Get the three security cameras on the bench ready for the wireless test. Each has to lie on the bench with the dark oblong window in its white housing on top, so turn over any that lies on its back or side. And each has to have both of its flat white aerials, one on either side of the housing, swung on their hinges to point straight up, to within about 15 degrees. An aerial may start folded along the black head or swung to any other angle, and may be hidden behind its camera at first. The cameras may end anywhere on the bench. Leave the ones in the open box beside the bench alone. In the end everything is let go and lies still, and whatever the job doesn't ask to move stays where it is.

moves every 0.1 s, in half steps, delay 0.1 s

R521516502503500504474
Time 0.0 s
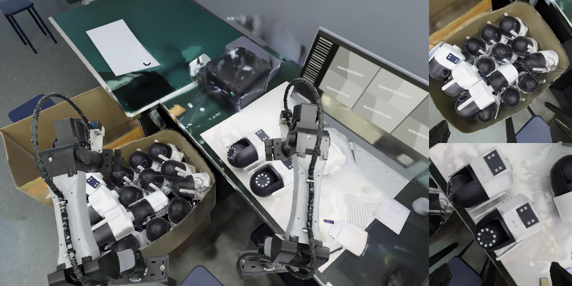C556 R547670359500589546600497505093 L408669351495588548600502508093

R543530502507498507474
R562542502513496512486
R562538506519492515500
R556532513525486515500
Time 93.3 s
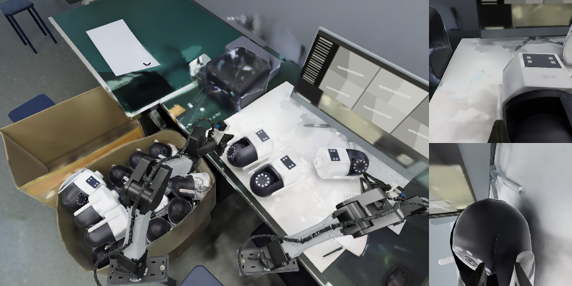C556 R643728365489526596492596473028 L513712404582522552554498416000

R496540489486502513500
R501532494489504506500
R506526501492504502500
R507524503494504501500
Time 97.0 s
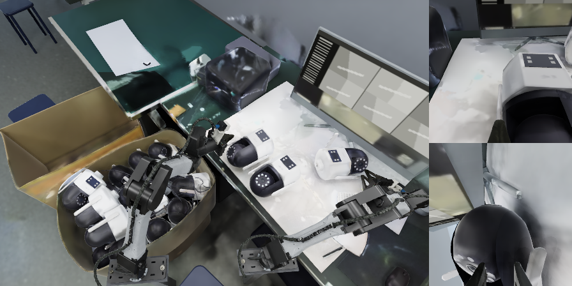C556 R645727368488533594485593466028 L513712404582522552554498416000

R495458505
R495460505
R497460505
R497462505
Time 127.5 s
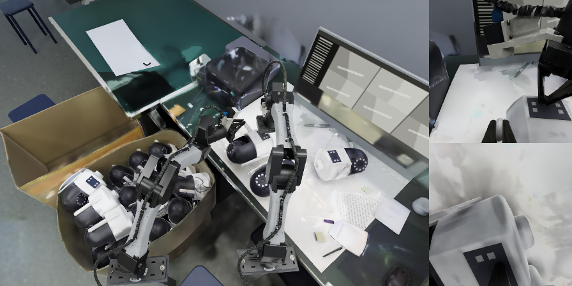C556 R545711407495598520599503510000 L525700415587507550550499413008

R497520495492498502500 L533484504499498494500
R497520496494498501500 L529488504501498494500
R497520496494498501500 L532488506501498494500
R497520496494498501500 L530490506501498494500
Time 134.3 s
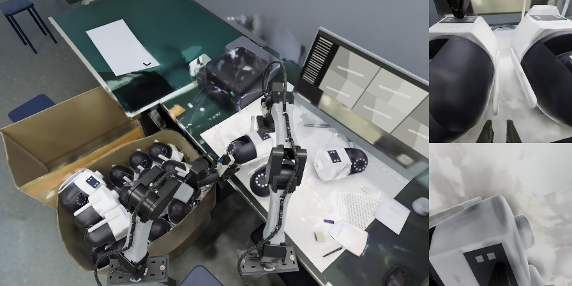C556 R545711407495598520599503510000 L517725374588521542543499410014

R497520496494498501500 L497504496
R497522495492498502500 L497504496
R497520495492498502500 L497504496
R497520495494498501500
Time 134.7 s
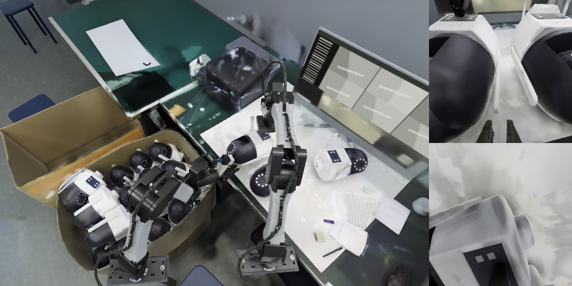C556 R545711407495598520599503510000 L517726374588522542543498410014

R497520496494498501500
R497520496494498501500
R497520495492498502500 L500496500
R497520495492498502500 L500496500
R497520495494498501500 L500496500
R497520496494498501500 L502494500
R497520496494498501500 L505492505
R497522495492498502500 L506490511
R497520495492498502500 L513490514
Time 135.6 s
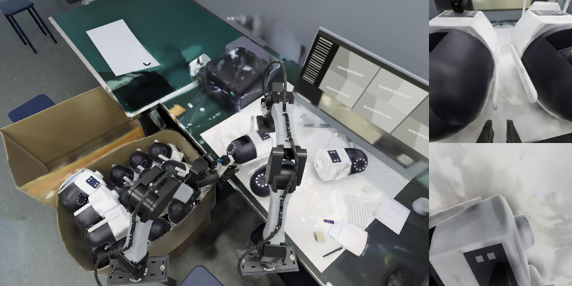C556 R545711407495598520599503510000 L517726374588523541543498410014

R497520495492498502500 L520490516
R497520496494498501500 L526490517
R497520496494498501500 L527498515
R497520496494498501500 L522508510
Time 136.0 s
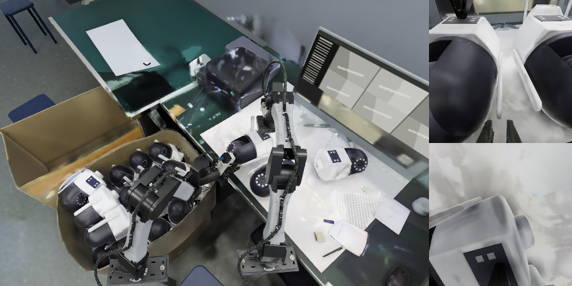C556 R545711407495598520599503510000 L518725375588522542543498410014

R497520495494498501500 L520516510
R497520495494498501500 L524520507
R497520495492498502500 L524518505
R497520495492498502500 L525516503
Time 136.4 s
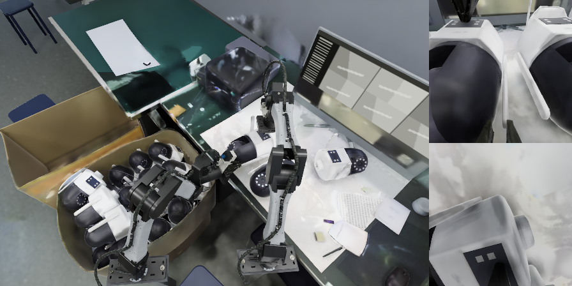C556 R545711407495598520599503510000 L519724378588521543544499410014

R497520495492498502500 L523516504
R497520496494498501500 L521516504
R497520496494498501500 L517514503
R497520496494498501500 L516512501
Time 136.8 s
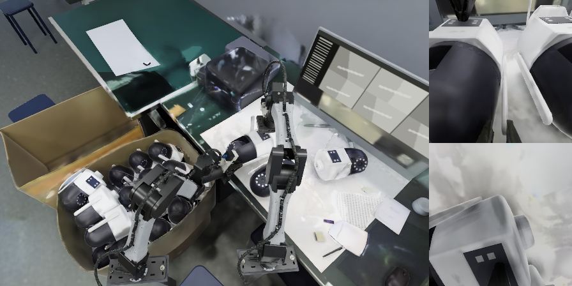C556 R545711407495598520599503510000 L521725378588522543544499410014

R497520495494498501500 L516510501
R497520495494498501500 L516510501
R497520495492498502500 L516510501
R497522495492498502500 L515504501
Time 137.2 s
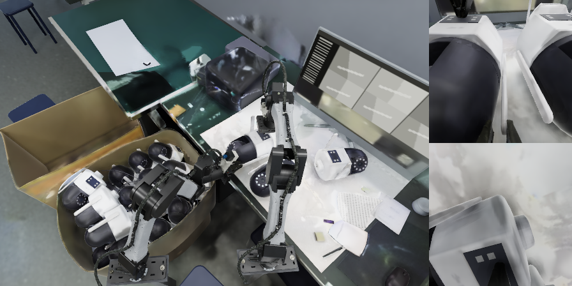C556 R545711407495598520599503510000 L521726378588523542544498410014

R497520495492498502500 L510496500
R497520496494498501500
R497520496494498501500
R497520496494498501500
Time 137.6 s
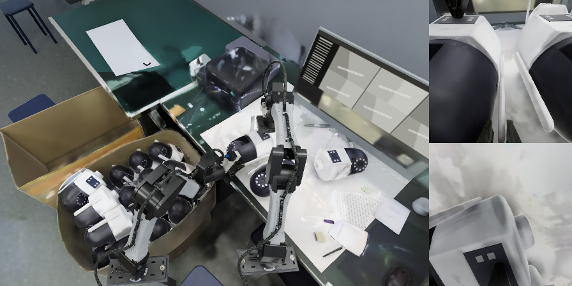C556 R545711407495598520599503510000 L523726378588522542544498410014

R497520495494498501500
R497522495492498502500
R497520495492498502500
R497520495492498502500
R497520496494498501500
R497520496494498501500
R497520496494498501500 L498504498
R497520495494498501500 L498504498498500500493
R497520495492498502500 L498504500498500500493
R497522495492498502500
R497520495492498502500
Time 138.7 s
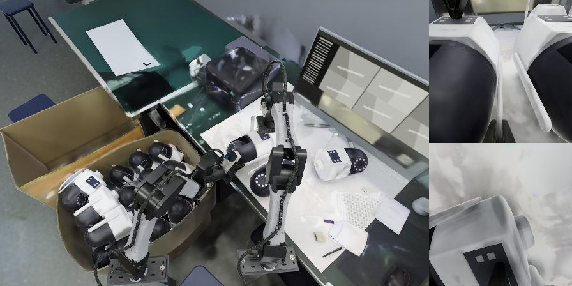C556 R545711407495598520599503510000 L523726378588522542543498410007

R497520496494498501500
R497520496494498501500
R497520496494498501500 L500490500
R497520495494498501500 L502476500502500498500
R497520495492498502500 L508452500503500495500
R497522495492498502500 L513428504505500493500
R497520495492498502500 L522406510506500489500
R497520496494498501500 L531384514507500486500
R497520496494498501500 L547370521513500483500
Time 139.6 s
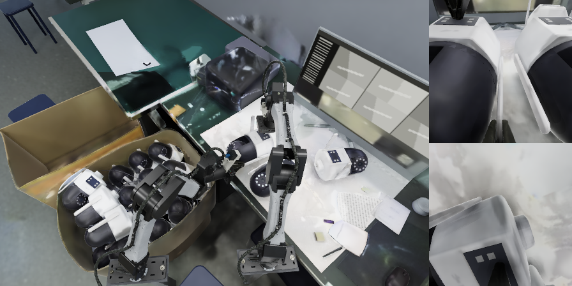C556 R545711407495598520599503510000 L523725378588524542544495410007

R497520495492498500500 L558356527518500478500
R499522494492500500500 L563362530518500478500
R499522494492500500500 L558390527511500484500
R499520494492500500500 L558416527508498488500
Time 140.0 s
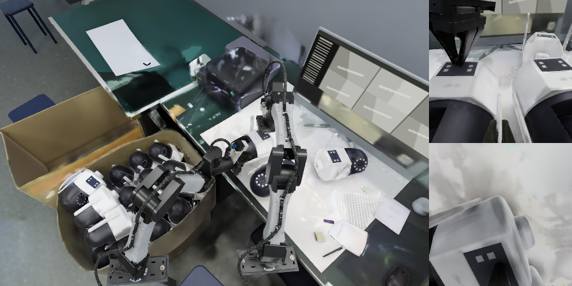C556 R545711407495598520599503510000 L532709382590513542543497410006

R499520494492500500500 L563434530506498491500
R499520494492500500500 L545468520
R499520494492498500500 L543494520498500498500
R499520494492498500500 L539500521498498498500
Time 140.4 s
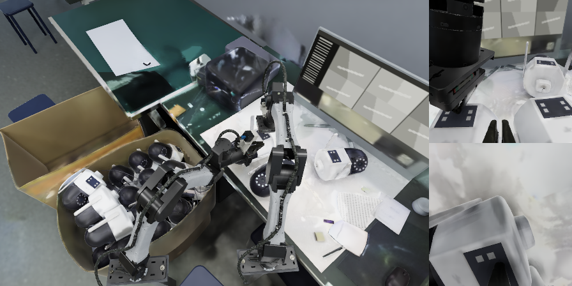C556 R545711407495598520599503510000 L541699386590505543543499410006

R499520494492500500500 L545490524
R499520494492500500500 L533484514
R499520494492498500500 L529484511501500496500
R499520494492498500500 L525486511
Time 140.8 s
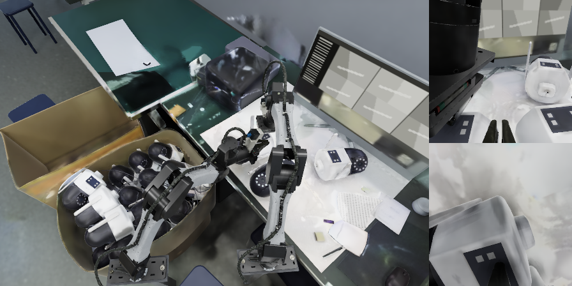C556 R545711407495598520599503510000 L546700388590505543543498410006

R499520494492500500500 L527490513
R499520494492500500500 L527492511
R499520494492500500500 L526488507502500498500
R499522494492498500500 L524486507
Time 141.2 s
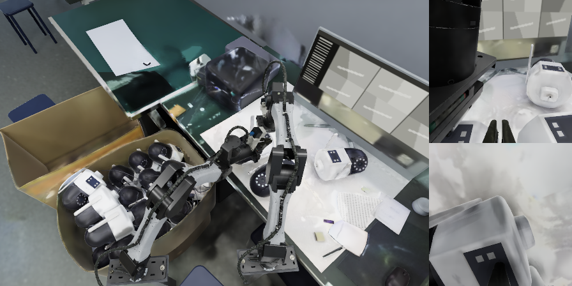C556 R545711407495598520599503510000 L549700390590504543543498410006

R499520494492500500500 L522488508501500496500
R499520494492500500500 L520490508
R499520494492500500500 L515490505
R499520494492500500500 L511488502
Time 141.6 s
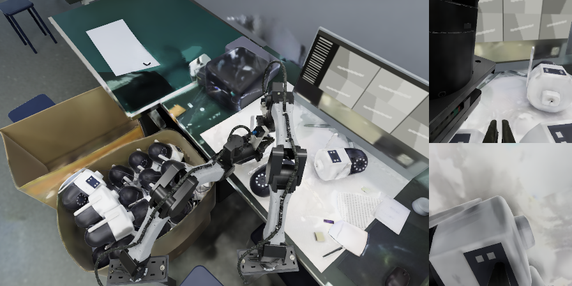C556 R545711407495598520599503510000 L551700392590503543543497410006

R499520494492498500500 L508486500
R499520494492500500500 L508486500
R499520494492500500500 L508484500
R499520494492498500500 L508484500
R499520494492498500500 L506488501
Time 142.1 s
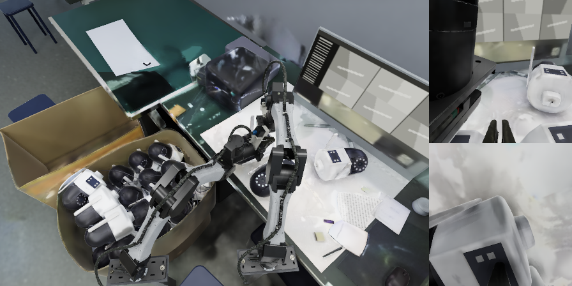C556 R545711407495598520599503510000 L552699392590502543543497410006

R499522494492500500500 L504496499
R499520494492500500500
R499520494492498500500
R499520494492498500500
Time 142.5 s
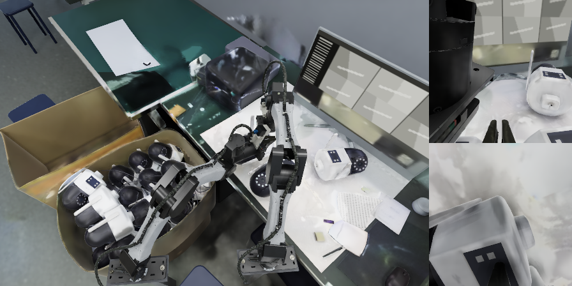C556 R545711407495598520599503510000 L553698392590501543543497410006

R499520494492500500500
R499520494492500500500
R499520494492500500500 L478506484502500500508
R499522494492500500500 L455514468502500500508
R499520494492500500500 L432520454501500504505
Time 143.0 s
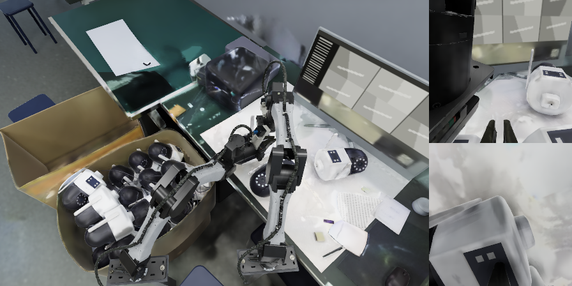C556 R545711407495598520599503510000 L552701391590503543543497410011

R499520494492498500500 L419490451502500502500
R499520494492498500500 L419448453509502496500
R499520494492500500500 L437424470516502491500
R499520494492500500500 L433440473515502493500
